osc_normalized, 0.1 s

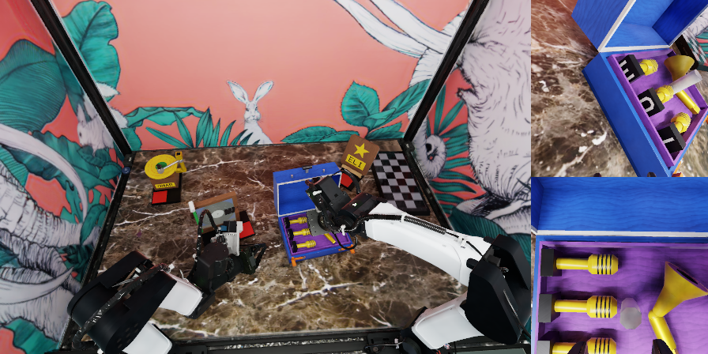R 311 -111 126, 48 9 -87, 18 -98 -1, 34. L 265 59 71, 61 -71 -36, -38 -66 65, 27. Camera -86 54 827, 63 -3 -78, -6 -100 -1

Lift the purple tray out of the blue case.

[-0.003, -0.002, -0.004, -0.005, -0.001, -0.003, 0.29, 0.000, 0.000, 0.000, 0.000, 0.000, 0.000, 0.46]
